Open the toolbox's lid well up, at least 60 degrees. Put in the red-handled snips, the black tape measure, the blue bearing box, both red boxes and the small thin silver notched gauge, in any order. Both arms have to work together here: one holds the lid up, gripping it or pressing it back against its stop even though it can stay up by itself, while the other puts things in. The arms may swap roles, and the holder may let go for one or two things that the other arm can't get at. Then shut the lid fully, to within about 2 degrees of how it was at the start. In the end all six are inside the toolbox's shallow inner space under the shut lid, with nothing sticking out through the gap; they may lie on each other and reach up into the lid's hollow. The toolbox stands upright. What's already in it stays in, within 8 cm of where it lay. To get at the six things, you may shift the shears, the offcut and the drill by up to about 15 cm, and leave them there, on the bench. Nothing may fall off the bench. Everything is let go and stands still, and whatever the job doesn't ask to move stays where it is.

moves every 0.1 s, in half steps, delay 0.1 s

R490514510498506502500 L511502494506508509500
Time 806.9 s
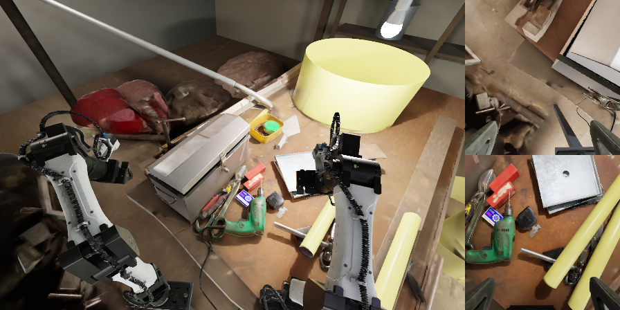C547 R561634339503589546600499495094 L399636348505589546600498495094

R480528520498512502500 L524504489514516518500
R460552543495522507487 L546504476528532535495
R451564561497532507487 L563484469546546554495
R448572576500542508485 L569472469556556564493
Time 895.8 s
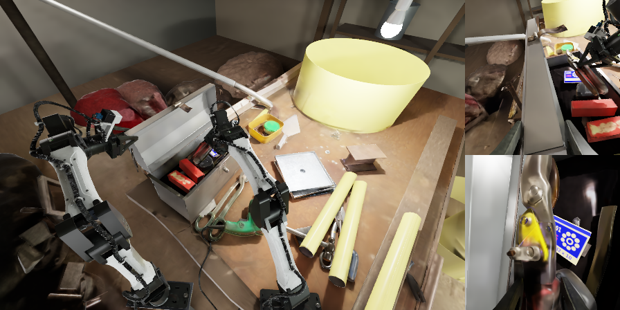C547 R474653406463571560571563469038 L409616380559529575574519435043

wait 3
R502512498498502498490
R502524500493506497490
R502542502489508496490
R505558505487512495490
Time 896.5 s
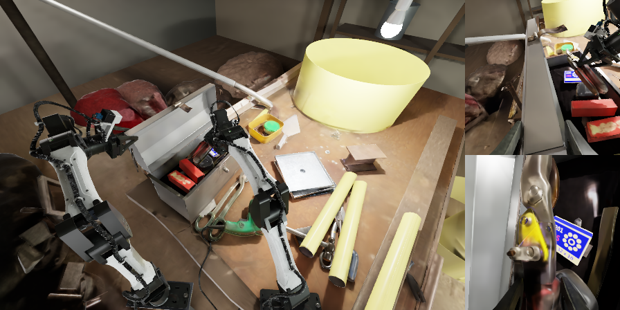C547 R473653407463571561571563469038 L409616380559529575574519435043

R507562505485514495490
R509554502485516495490
R510540500487514495490
R510528498491514496490
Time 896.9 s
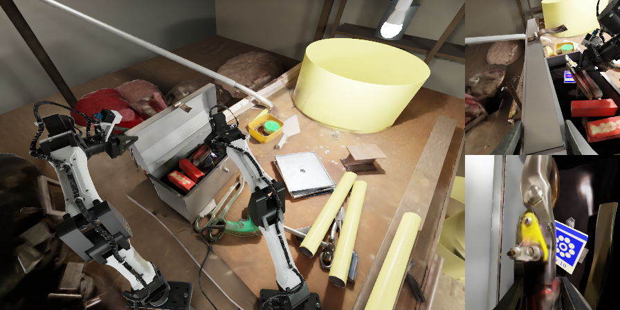C547 R473660408466574558570561464038 L409616380559529575574519435043

R511518492491510496490
R512514489493510495490
R510514490493508495490
R510514490493508495490
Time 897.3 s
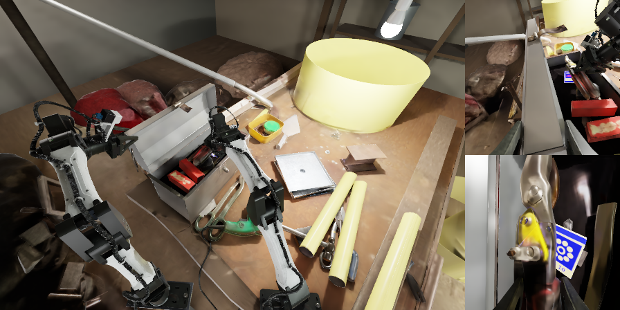C547 R473661409467575558570561462038 L409616380559529575574519435043

R510514490493508495514
R510514490493506495514
R508514490493506495511
R508516488493504493500
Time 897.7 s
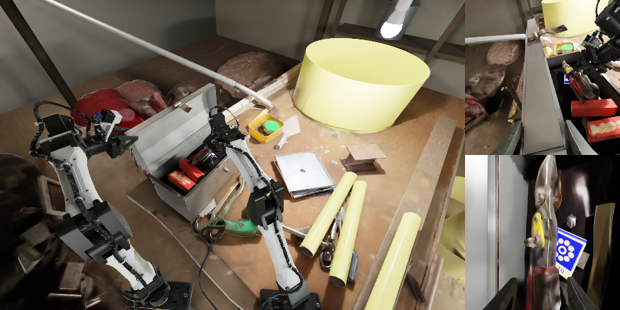C547 R473661409467574558568561460050 L409616380559529575574519435043

R506516489493502493500
R505518487493500493500
R505524487491500494500
R506524489491500494500
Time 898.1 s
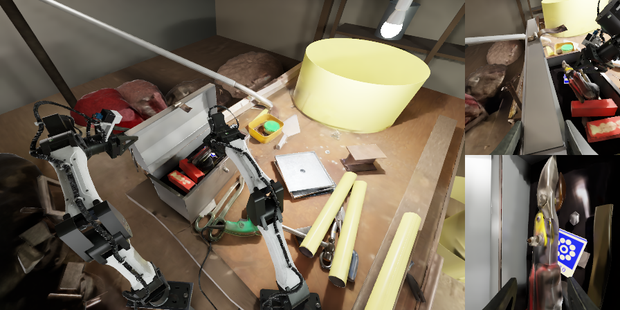C547 R474660409469574559568561460050 L409616380559529575574519435043

R506522491493500495500
R503518495
R500514498
R500510498
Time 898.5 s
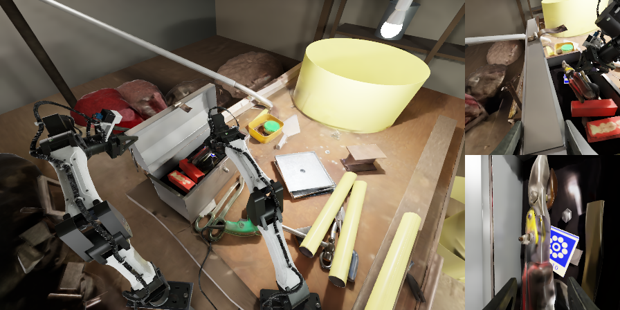C547 R474662408470576557569559458050 L409616380559529575574519435043

R500506500
hold
R498496502
R498496502
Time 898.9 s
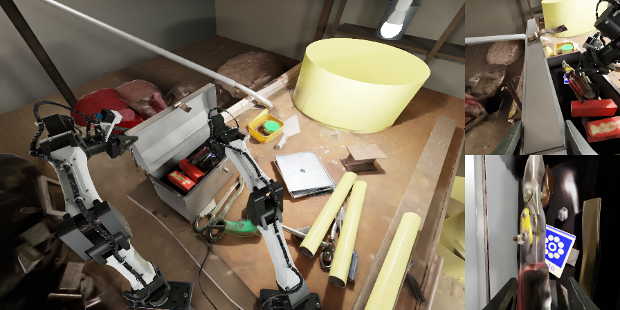C547 R474663407471577556569558457050 L409616380559529575574519435043

R498496502
R498496502
R498496502
R498496502
R498496502
R498496502
R498496502
R503480493 L507500496501500504490
R507464484 L511500494503500505490
R521438465 L529500482509500516490
R533412444 L543500473516500527490
R560406416 L566506456525500544490
R582408402 L582514444532500555490
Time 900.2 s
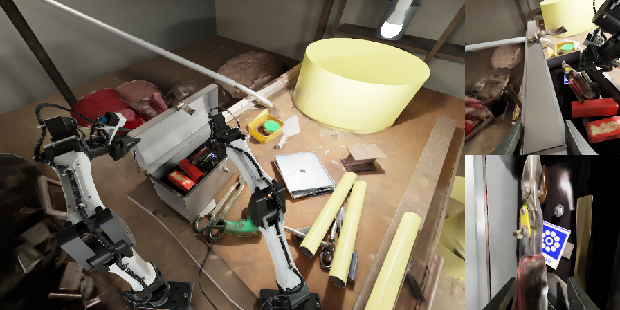C547 R477660403471578555570557456050 L414615377557528577571529436043

R599426396 L591528438535500562490
R600434408509498506500 L590538441535498562490
R606448419512498508500 L582552444535498560490
R606458419510498508500 L577562447535498560490
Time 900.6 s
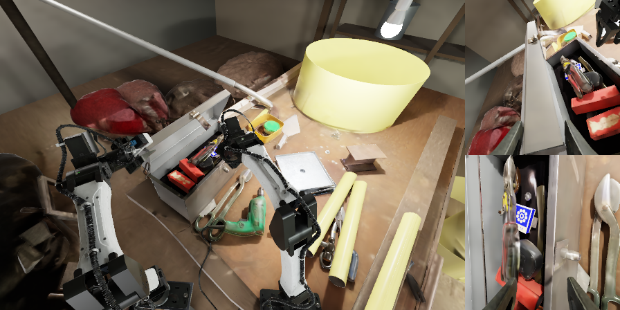C547 R491652384474580554571554455050 L429618366549528583555564446043

R587462427509496506500 L570572453534496558490
R569460437509494506500 L563580457532496559490
R536468466507492507500 L552590463532494559490
R515480485506492507500 L544592466534492558490
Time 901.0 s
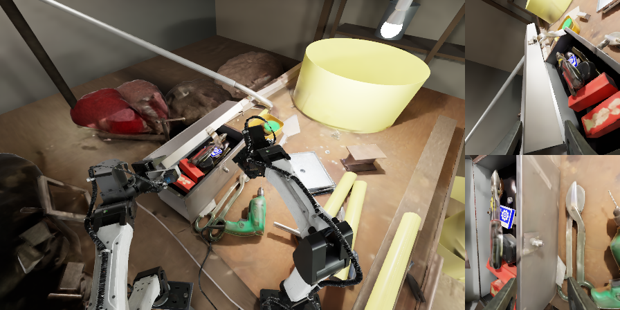C547 R506648372474578556570556455050 L444628357543523588527589464043

R502490498503494505500 L531586473531492553490
R502494500501494506500 L519578482528490545490
R502490502503496505500 L507558493521488532490
R502488502503496505500 L500544498515488525490
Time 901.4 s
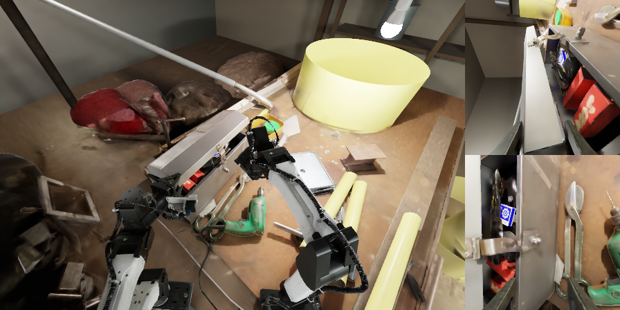C547 R507647371472578556570556456050 L452643350539517590497598482043

R502490502 L492530502509486514490
R502490500 L491522504506488509490
R500492498 L489516504503488505490
R500494498 L489512504500488502490
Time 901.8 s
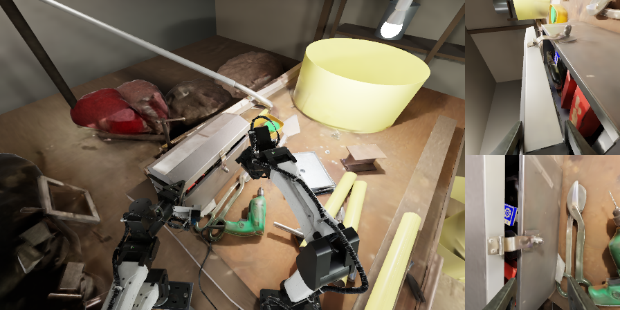C547 R507647371470577556570558458050 L454649349538515591486598490043

R500496498 L487506507500486498490
L485502507497486496490
L486494509497486495514
L486490509497486495508
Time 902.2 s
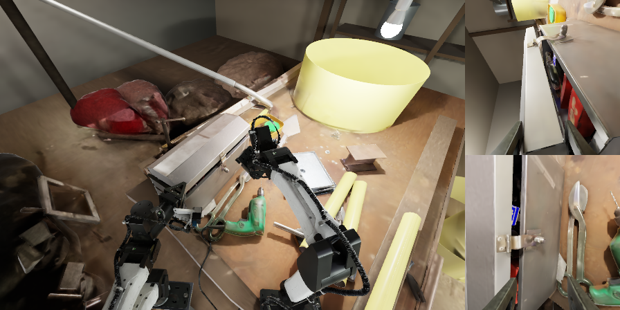C547 R507646371469576557569559458050 L454650349538515591483598491043

L486488509497486495520
L483474508500486490512
L482468500500486488508
L480460494503486487500
